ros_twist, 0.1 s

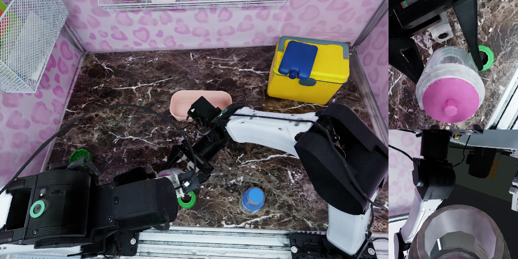R 139 90 152, -69 70 -17, -68 -71 -15, 66. L 96 111 228, 39 -19 -90, -89 -35 -31, 25. Camera -4 -8 699, 46 9 -88, 4 -100 -8

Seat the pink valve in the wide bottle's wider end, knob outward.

right_twist: {linear: {x: 0.000, y: 0.000, z: 0.000}, angular: {x: 0.00, y: 0.00, z: 0.00}}
right_gripper: {position: 0.024}
left_twist: {linear: {x: 0.000, y: 0.000, z: 0.000}, angular: {x: 0.02, y: -0.02, z: 0.04}}
left_gripper: {position: 0.026}
